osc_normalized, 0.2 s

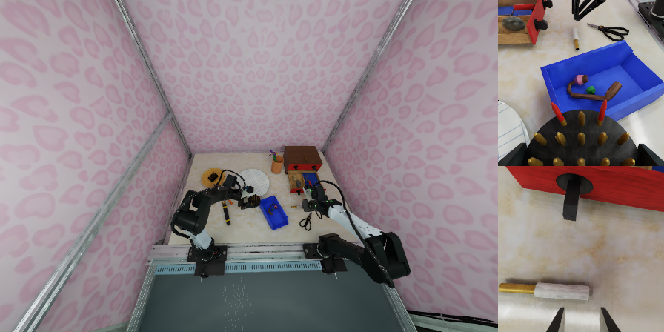R 243 -272 55, 46 2 -89, 12 -99 4, 26. L 256 52 104, -7 -89 -45, -100 8 0, 76. Camera -134 87 887, 64 -1 -77, -2 -100 -1

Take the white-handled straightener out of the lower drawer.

[-0.002, -0.011, 0.002, -0.002, -0.007, 0.221, 0.42, 0.000, 0.000, 0.000, 0.000, 0.000, 0.000, -0.37]
